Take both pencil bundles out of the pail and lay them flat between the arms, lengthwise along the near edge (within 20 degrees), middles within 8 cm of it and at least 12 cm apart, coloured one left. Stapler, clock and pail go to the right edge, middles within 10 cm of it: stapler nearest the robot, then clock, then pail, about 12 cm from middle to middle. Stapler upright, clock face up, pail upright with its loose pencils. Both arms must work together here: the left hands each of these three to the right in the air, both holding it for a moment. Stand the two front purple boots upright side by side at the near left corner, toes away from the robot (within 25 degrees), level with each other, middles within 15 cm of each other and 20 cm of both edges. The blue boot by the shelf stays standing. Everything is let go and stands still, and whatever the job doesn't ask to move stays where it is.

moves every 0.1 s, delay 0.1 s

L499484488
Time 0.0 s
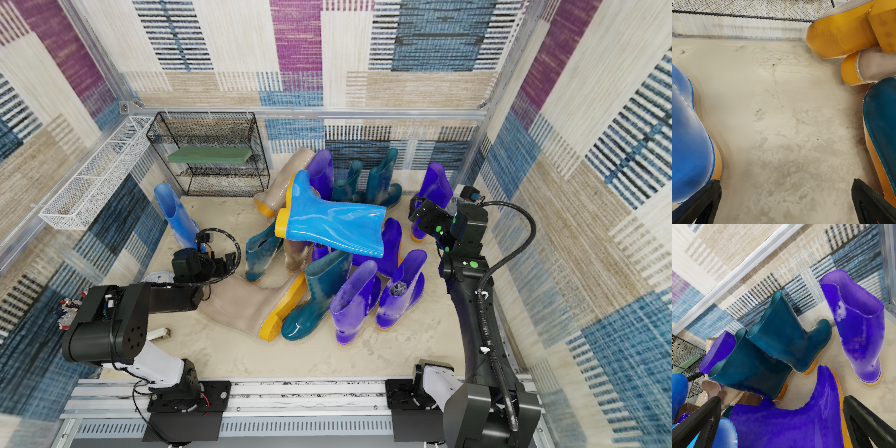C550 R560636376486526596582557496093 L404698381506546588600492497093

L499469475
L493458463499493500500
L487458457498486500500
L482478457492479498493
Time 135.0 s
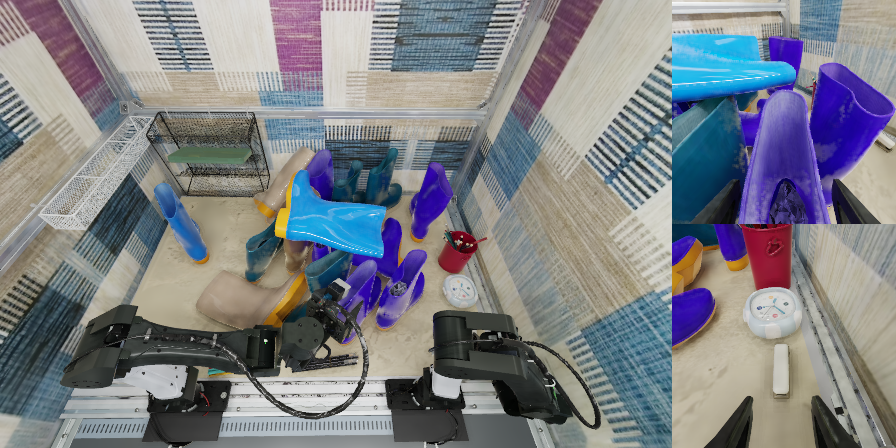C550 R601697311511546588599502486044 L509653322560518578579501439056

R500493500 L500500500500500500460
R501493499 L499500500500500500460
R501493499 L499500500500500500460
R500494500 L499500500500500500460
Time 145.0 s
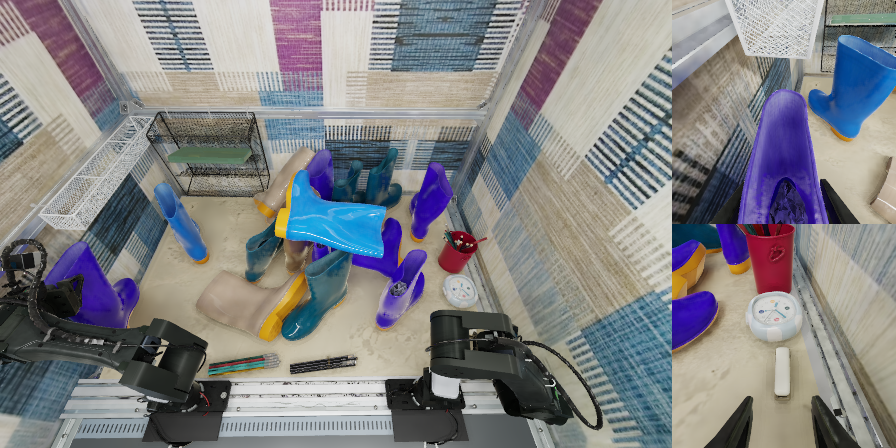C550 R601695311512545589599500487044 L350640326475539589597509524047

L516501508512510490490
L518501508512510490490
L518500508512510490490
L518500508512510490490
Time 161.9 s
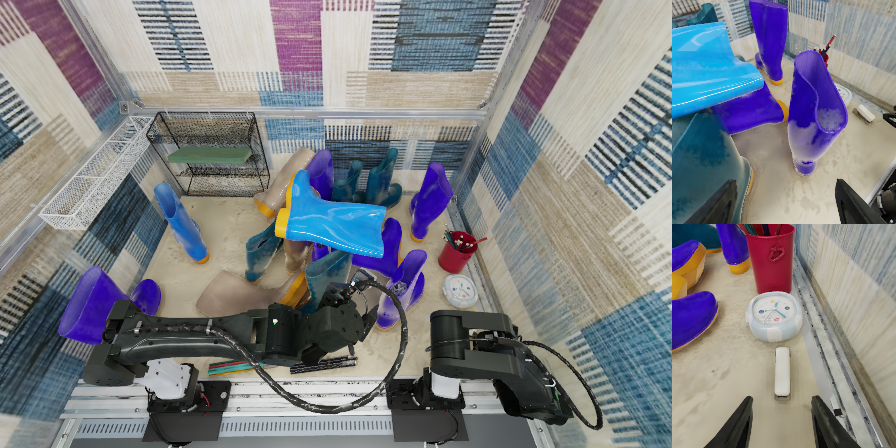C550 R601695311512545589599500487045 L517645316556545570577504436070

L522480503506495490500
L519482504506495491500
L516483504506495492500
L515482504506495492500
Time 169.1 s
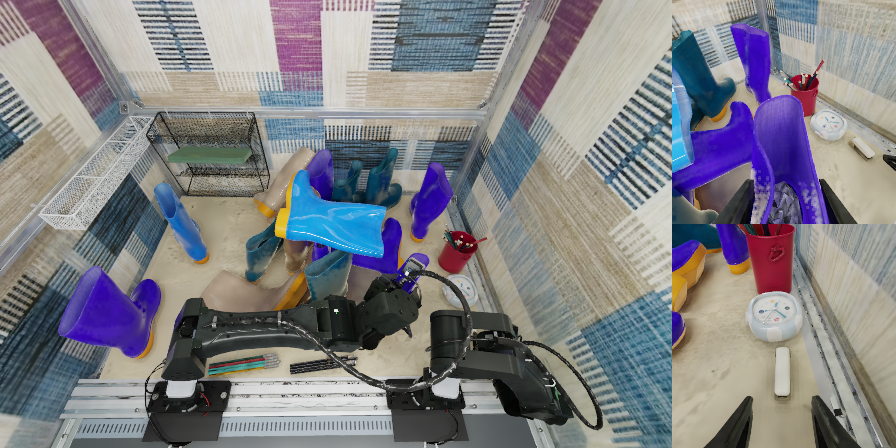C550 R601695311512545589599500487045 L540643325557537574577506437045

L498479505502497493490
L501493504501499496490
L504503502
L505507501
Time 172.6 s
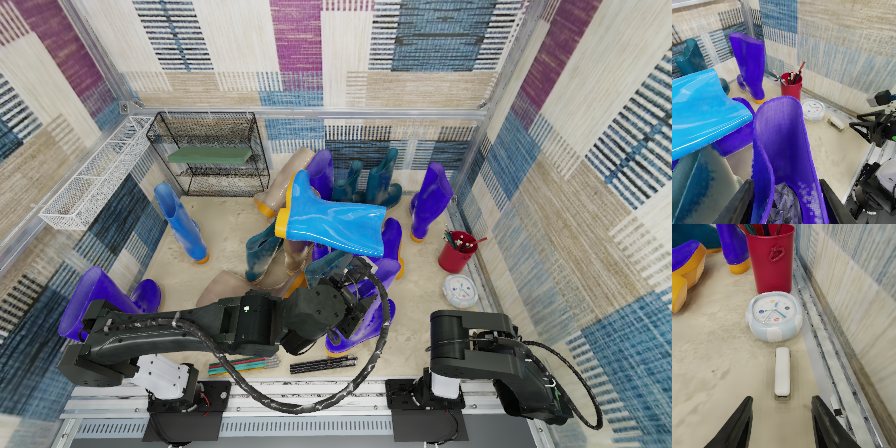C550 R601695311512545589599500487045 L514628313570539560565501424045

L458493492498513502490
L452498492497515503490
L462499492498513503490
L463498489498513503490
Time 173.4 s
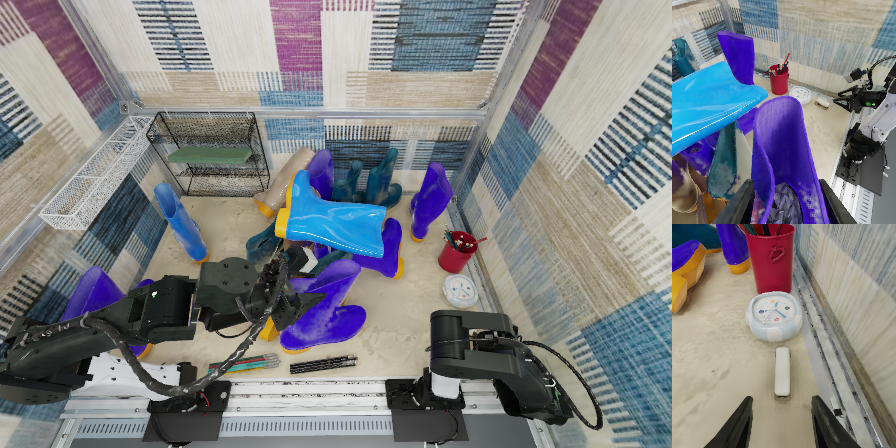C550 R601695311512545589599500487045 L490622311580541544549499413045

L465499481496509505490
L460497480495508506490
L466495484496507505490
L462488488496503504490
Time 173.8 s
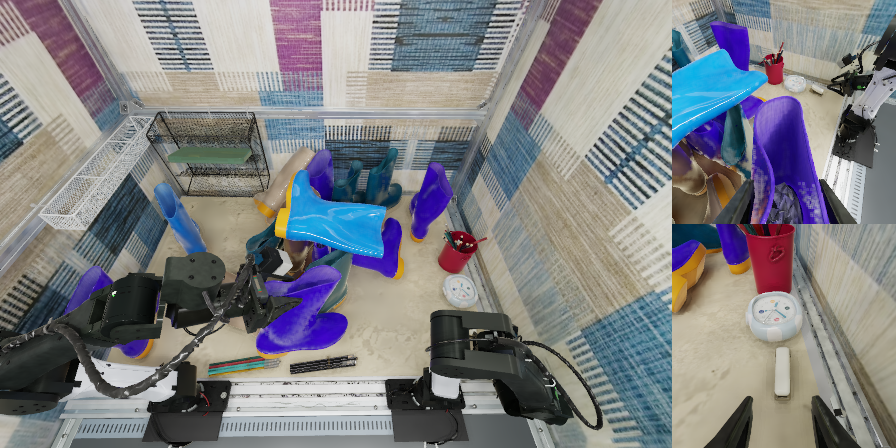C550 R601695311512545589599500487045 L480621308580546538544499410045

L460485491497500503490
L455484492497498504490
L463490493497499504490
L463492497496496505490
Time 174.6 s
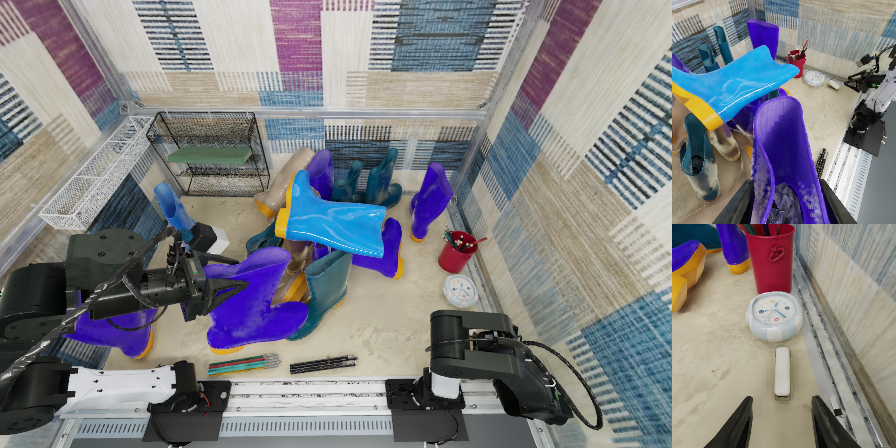C550 R601695311512545589599500487045 L457608311573548548555499417045

L469505509495488506490
L470505510494488505490
L467506512495485504490
L467509512495484504490
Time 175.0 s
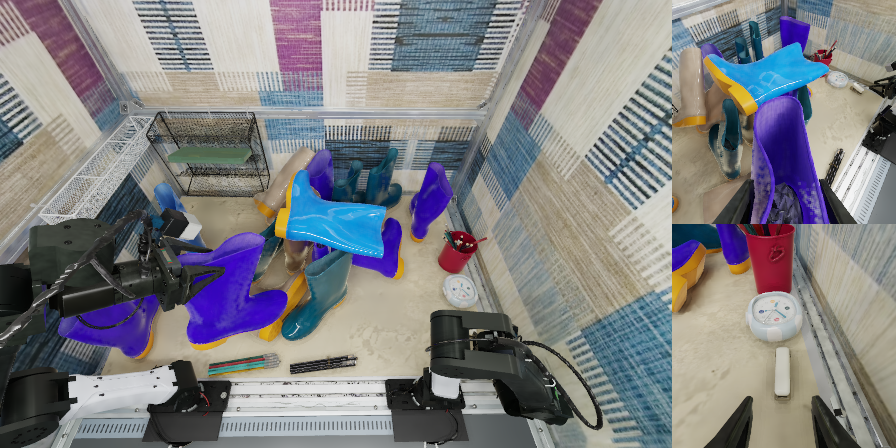C550 R601695311512545589599500487045 L446605316564549559568500427045

L477511507495489503490
L472512504495488504490
L468512503496487505490
L472511502496488504490
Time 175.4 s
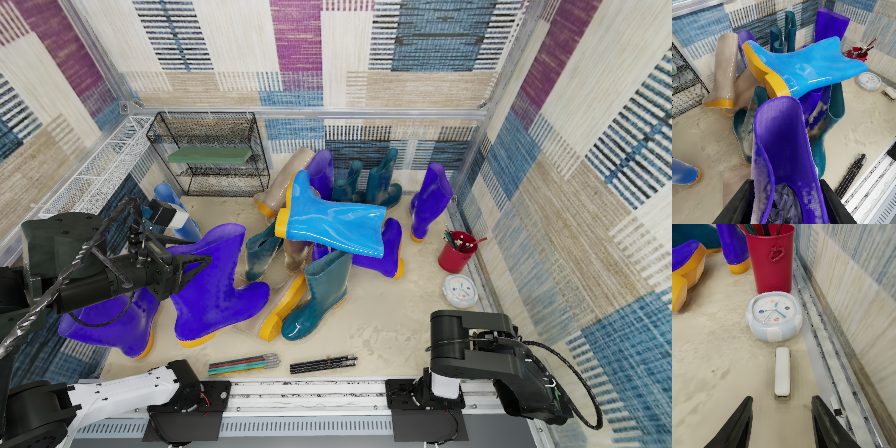C550 R601695311512545589599500487045 L437607322551552569580501440045

L468508502497487505490
L466506505498485505490
L475505503498489504490
L478502506498489503490
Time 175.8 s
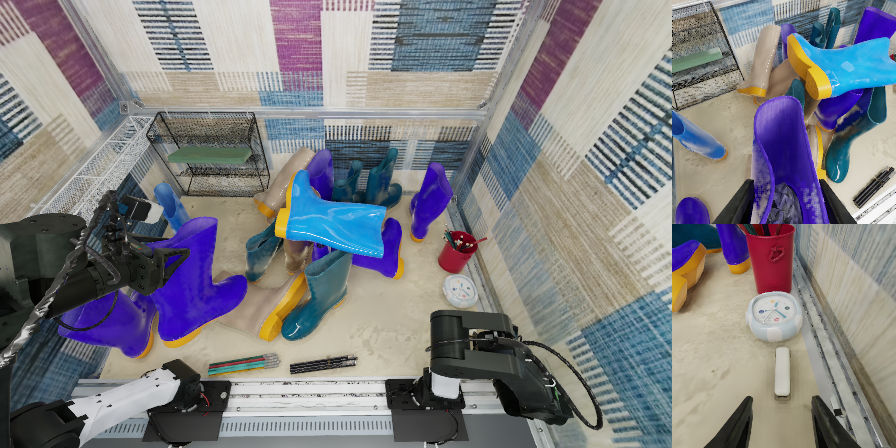C550 R601695311512545589599500487045 L425607325533552579591504459045

L479499508498487499490
L472498509498481496490
L470499510498480495490
L469503507498480494490
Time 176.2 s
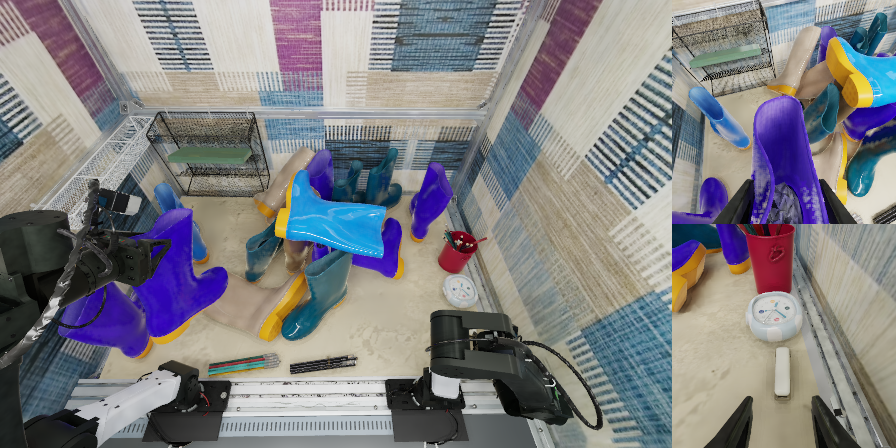C550 R601695311512545589599500487045 L415605327516551584597506478045

L466505505498479494490
L469510504499483495490
L473514503501487496490
L478519504502493497490
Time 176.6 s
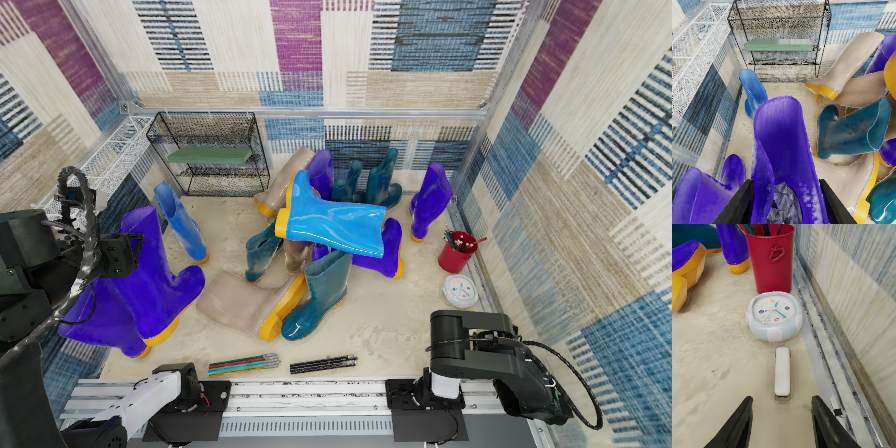C550 R601695311512545589599500487045 L400606328492551586600503508045

L483518505504498498490
L485518508506502499490
L487518510508504500490
L488522511510506500490
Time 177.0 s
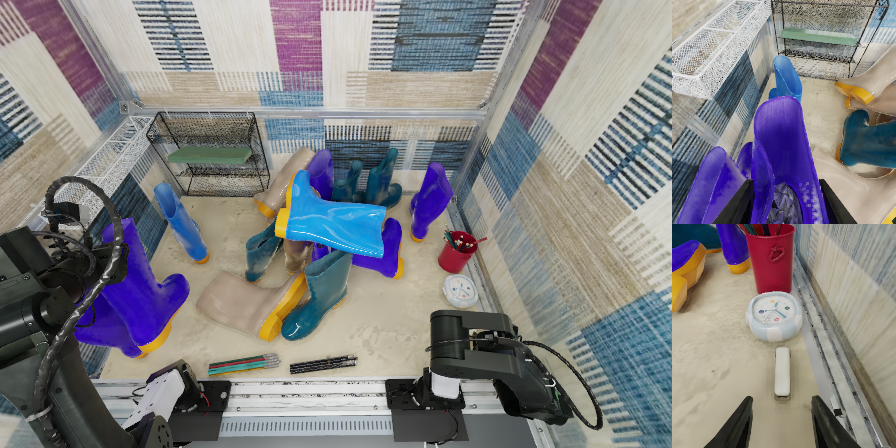C550 R601695311512545589599500487045 L389614327477551583597502525045

L488525511511507501490
L496516512510509501490
L499515512511509502490
L501513513511509502490
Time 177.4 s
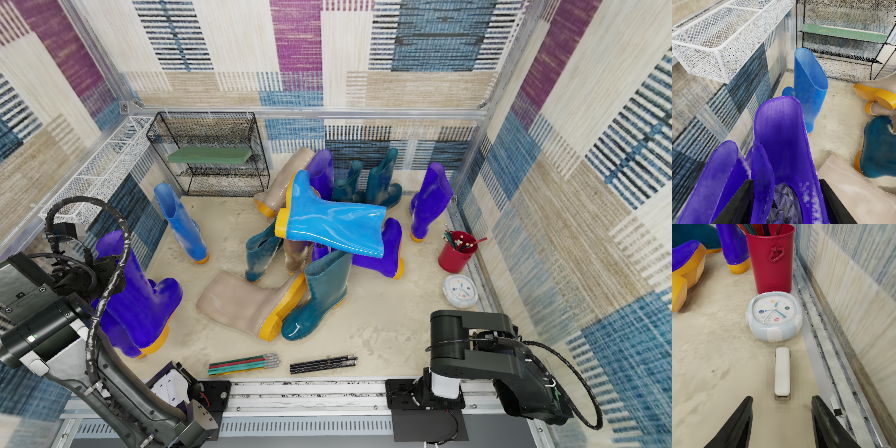C550 R601695311512545589599500487045 L381625327472547583595502531045

L499516511511508501490
L502509509509507501490
L503506509508507501490
L506504509508507501490
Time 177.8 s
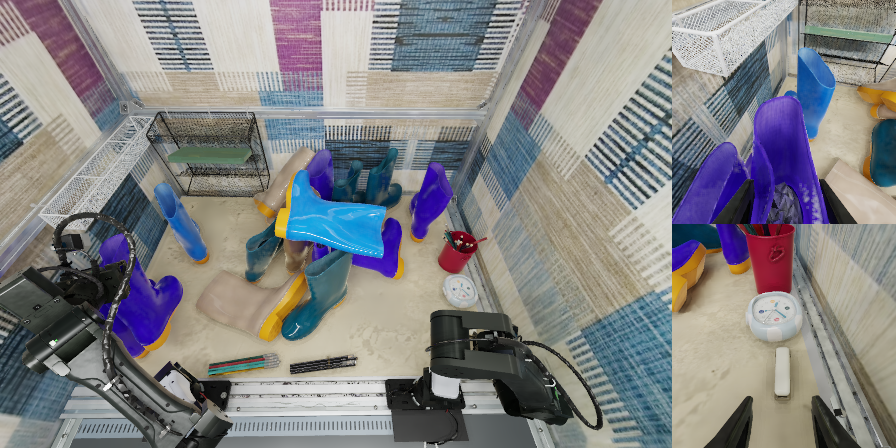C550 R601695311512545589599500487045 L379631328471542586595502531045

L506506508508507500490
L505507507507506499490
L505506507506506498490
L506504507506506498490
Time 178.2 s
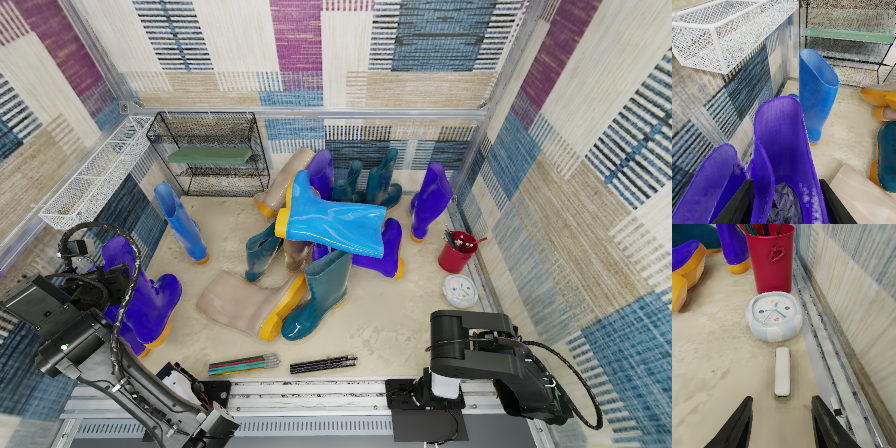C550 R601695311512545589599500487045 L378635329470539587595503531045

L507503507506506498490
L507504506507506498490
L507503506506506498490
L508501506506506498490
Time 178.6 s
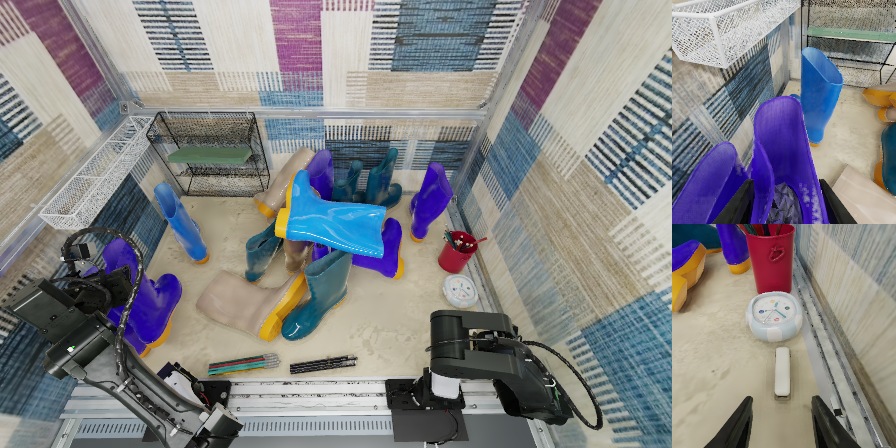C550 R601695311512545589599500487045 L377637329469537588595503532045

L509497506505507498490
L509496506505507498490
L509496506504507498490
L510497506504507498490
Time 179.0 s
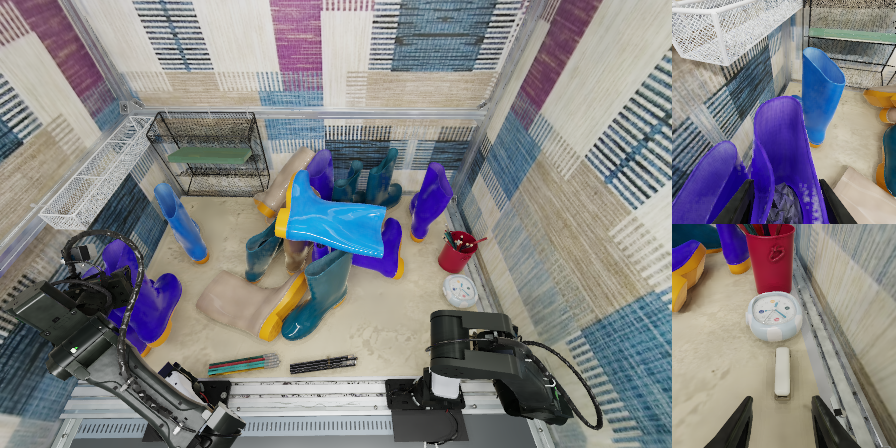C550 R601695311512545589599500487045 L376638329469536588595503532045

L509498505504506498490
L508499504503505497490
L506499502502503498490
L504499501
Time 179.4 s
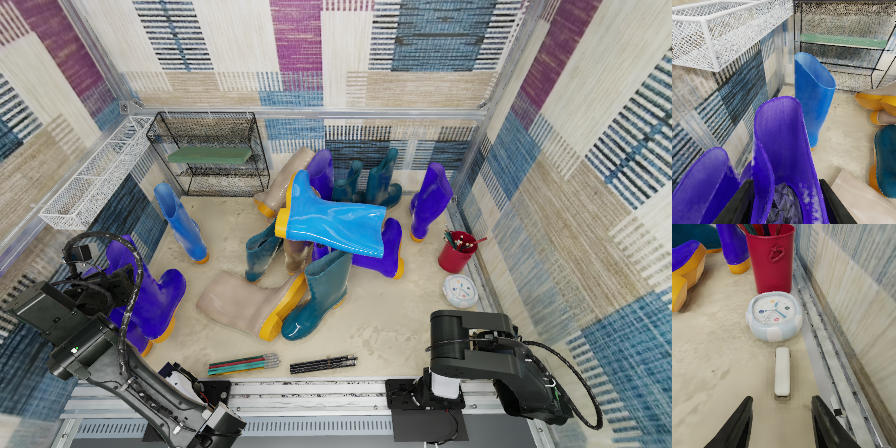C550 R601695311512545589599500487045 L378637330473534590596501528045

hold
hold
hold
hold
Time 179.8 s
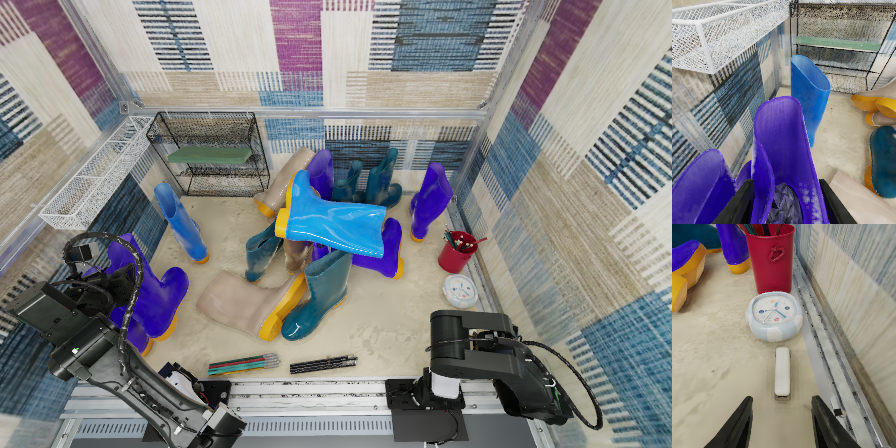C550 R601695311512545589599500487045 L379637331475533591596500527045

hold
L499507500
L499512499499499499490
L498519499
L498523499
L498523499
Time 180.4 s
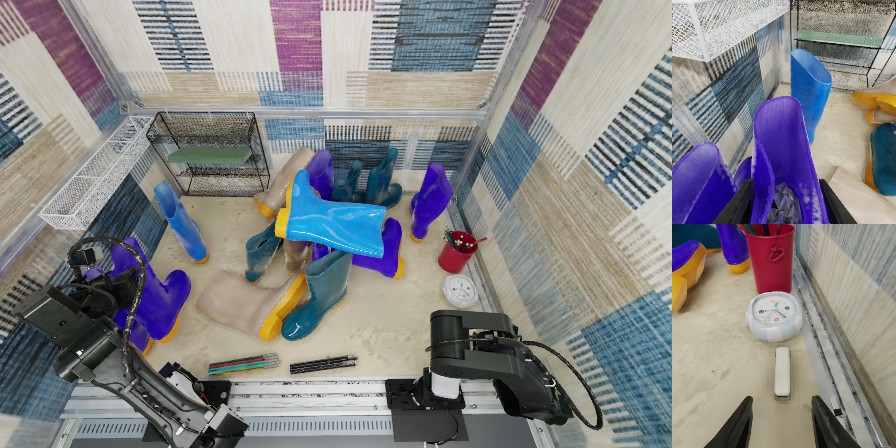C550 R601695311512545589599500487045 L379641330475534591596499527045

L499521499
L498516500
L498513500
L497511500
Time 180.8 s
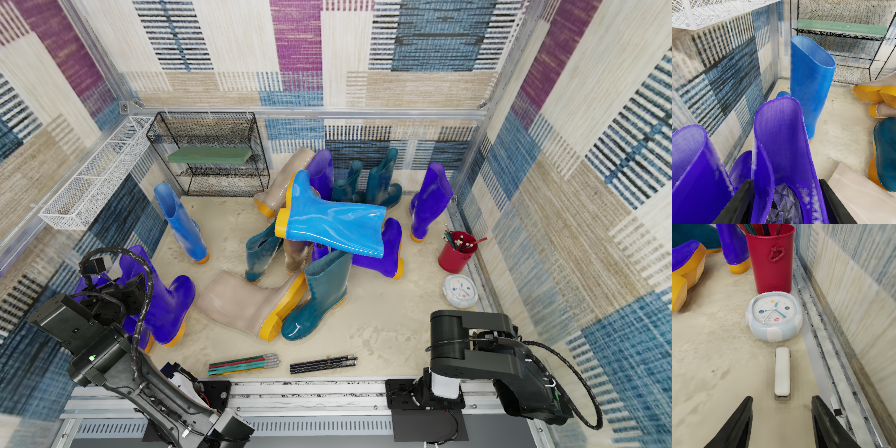C550 R601695311512545589599500487045 L379648330475533591596499527045

L497510500
L497510499497499498508
L497511499496499498500
L497511499496499498500
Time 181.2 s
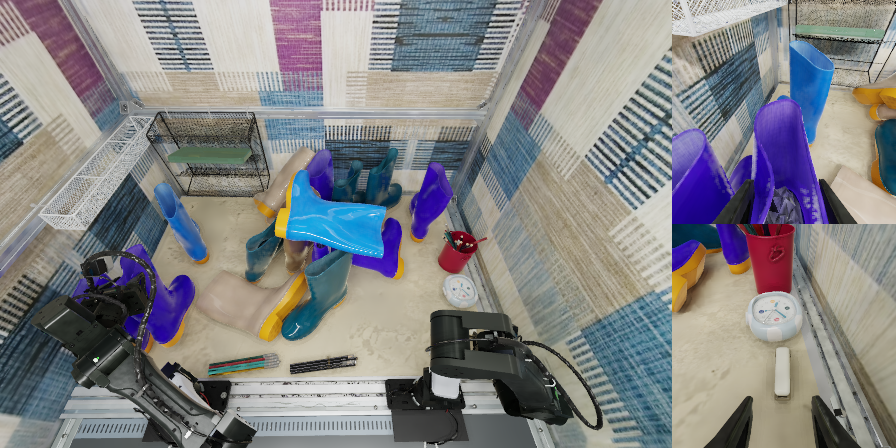C550 R601695311512545589599500487045 L379647331475531592597500526045

L498511499496499498500
L498511499496499498500
L499512492496498498500
L500512486497498498500
L503513481497498497500
L507514478497498498500
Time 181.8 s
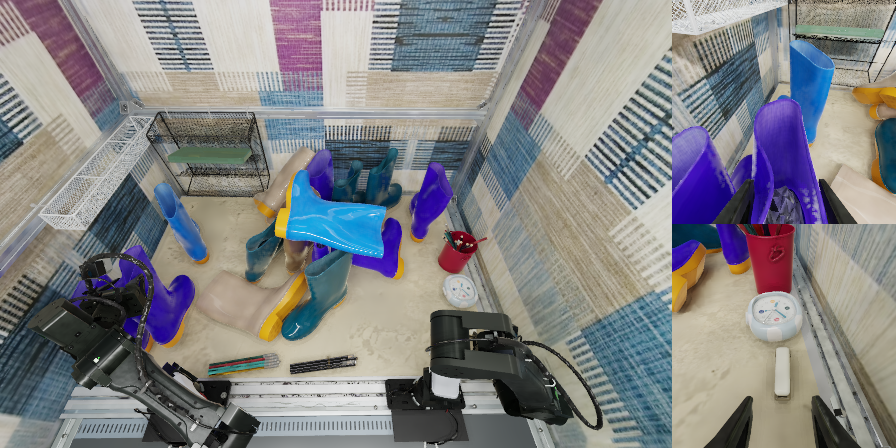C550 R601695311512545589599500487045 L378648329474530592596501527044

L512513485497501497500
L514512487497502496500
L514512488497502496500
L512512486497500495500
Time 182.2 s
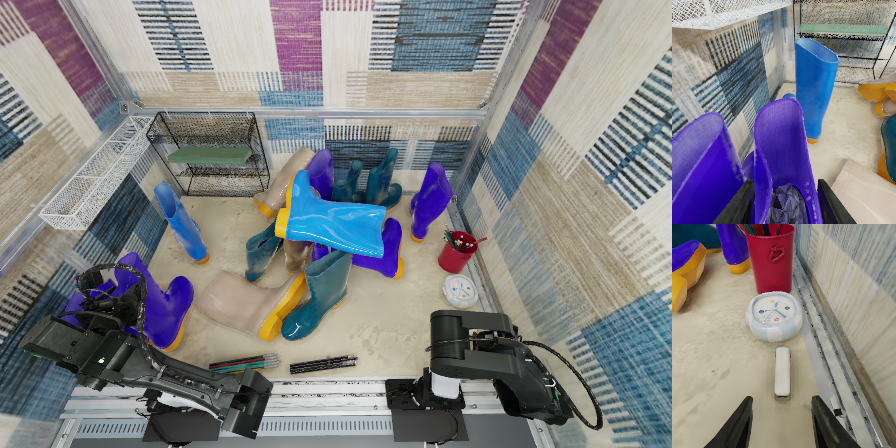C550 R601695311512545589599500487045 L378649325473529592596503528044

L512511490497500494500
L512510492497501494500
L512510492497500495500
L510510490497499493500
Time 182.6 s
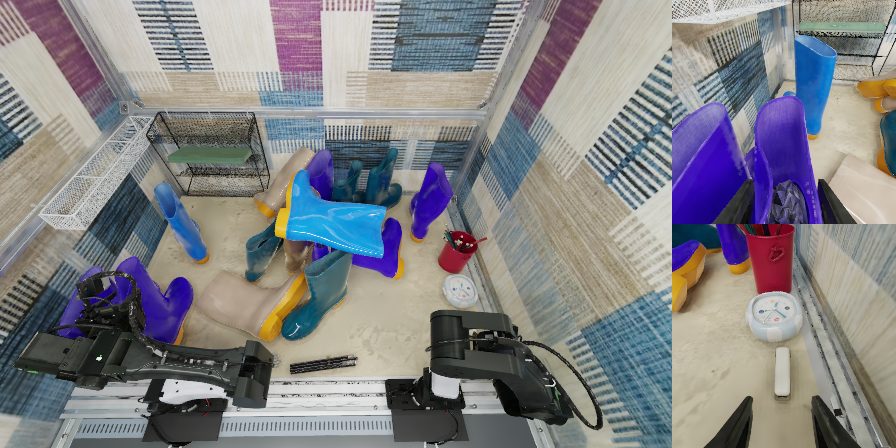C550 R601695311512545589599500487045 L379650322472528592596504528044

L511510490497499494500
L512509493497500494500
L514509497497501495500
L515507500496501496500
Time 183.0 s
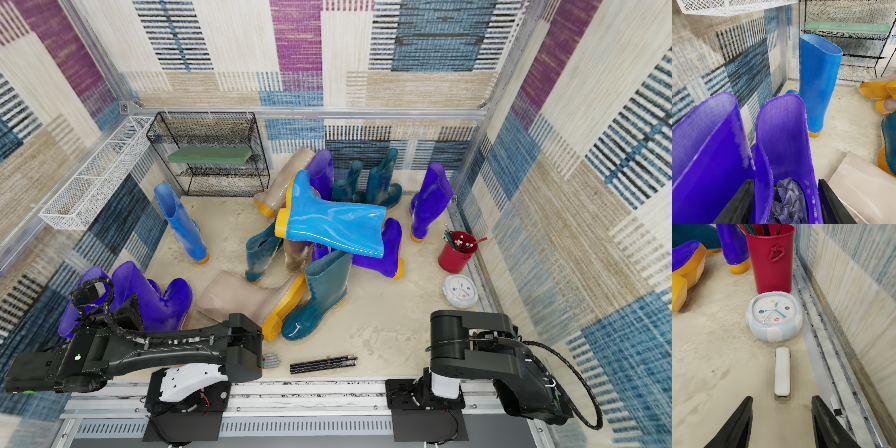C550 R601695311512545589599500487045 L378651319471528592596502529044

L512507500496500495500
L510507499497499493500
L510507499497499493500
L509507499497499493500
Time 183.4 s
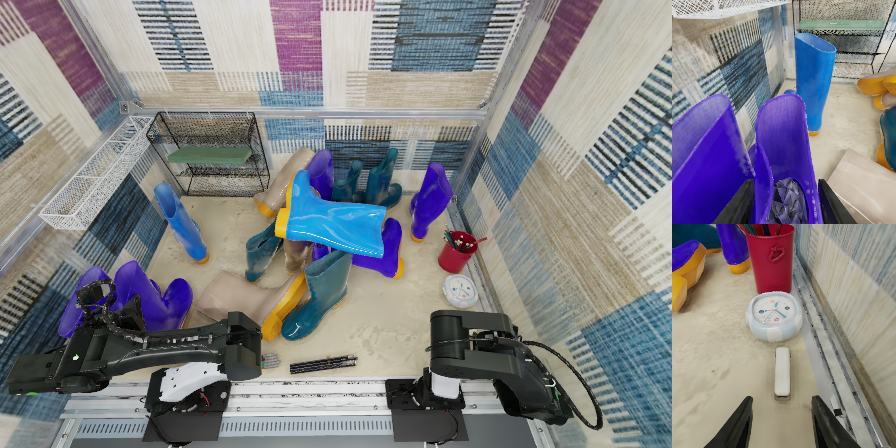C550 R601695311512545589599500487045 L380651319472528592596505527044

L507506499498498492500
L506505500499498492500
L504505500500499493500
L503504500501499494500
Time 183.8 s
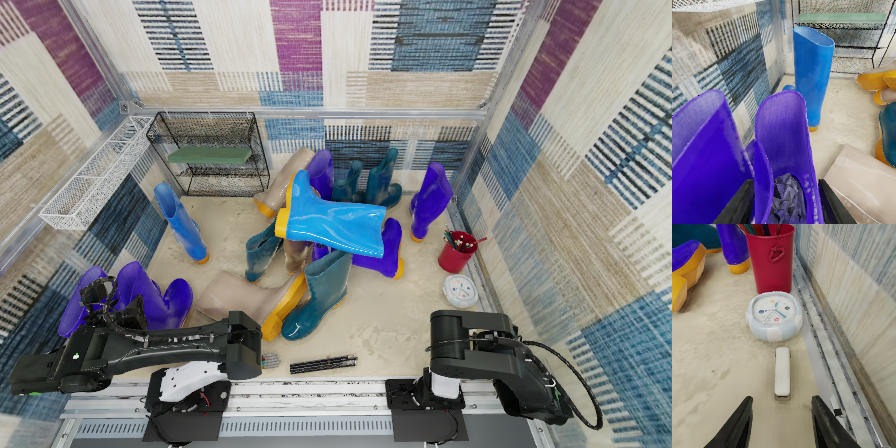C550 R601695311512545589599500487045 L381652319472531591596505528044

L503503500501499495500
L502503500501499495500
L502502501501500496500
L502502501501500497500
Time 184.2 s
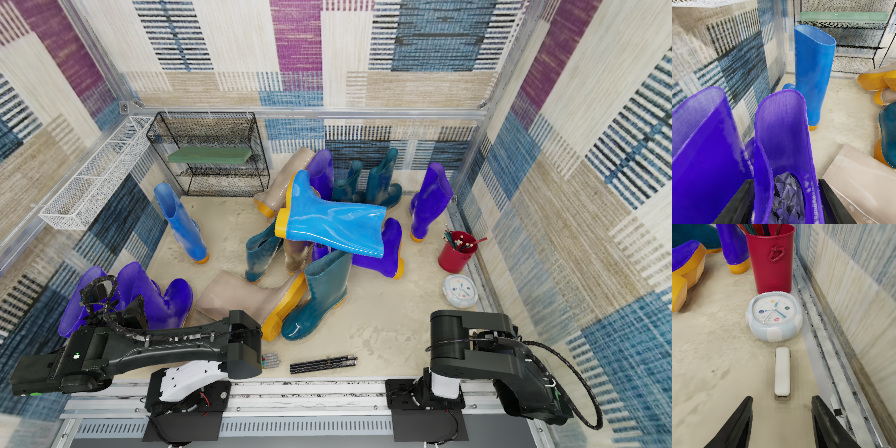C550 R601695311512545589599500487045 L381652319472532590596504529044

L502502501502500497500
L501502501502500497514
L501502501501500497507
L501501501
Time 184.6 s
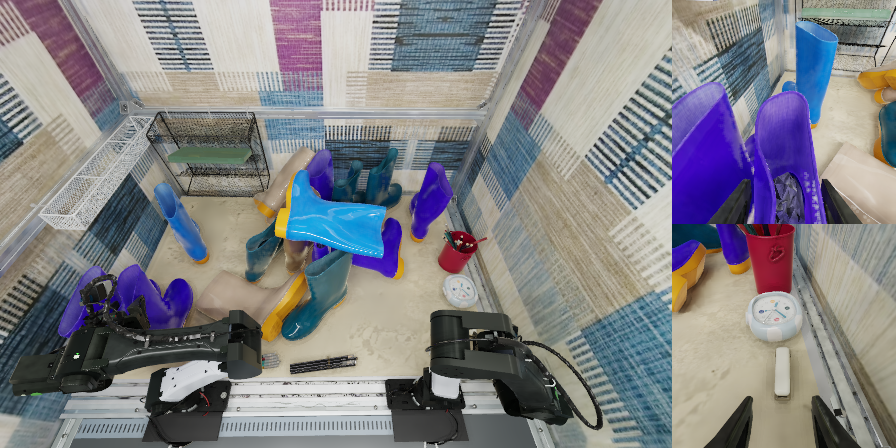C550 R601695311512545589599500487045 L381653318471534590595502530052

L501498502503501500500
L501498502503502501500
L502498502503502500500
L502498502503502500500
